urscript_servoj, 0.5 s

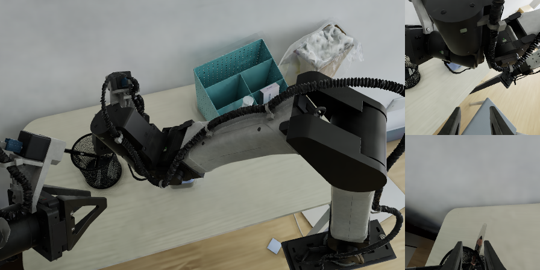R joints 62 107 63 15 33 41, 322 90 155, 83 39 -40, 24 -90 -38, 25. L joints -65 33 47 -46 -2 -32, 103 107 260, 40 -75 -53, -64 -64 43, 34. Camera -119 1 739, 52 -13 -85, -23 -97 1
servoj([1.0739, 1.8712, 1.1078, 0.2663, 0.5755, 0.7132]) # right
rq_move(187) # right
servoj([-1.1286, 0.5787, 0.8123, -0.8020, -0.0369, -0.5536]) # left
rq_move(163) # left

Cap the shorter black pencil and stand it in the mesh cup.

servoj([1.0746, 1.8696, 1.1124, 0.2484, 0.5692, 0.7250]) # right
rq_move(184) # right
servoj([-1.1286, 0.5791, 0.8123, -0.8010, -0.0369, -0.5536]) # left
rq_move(162) # left
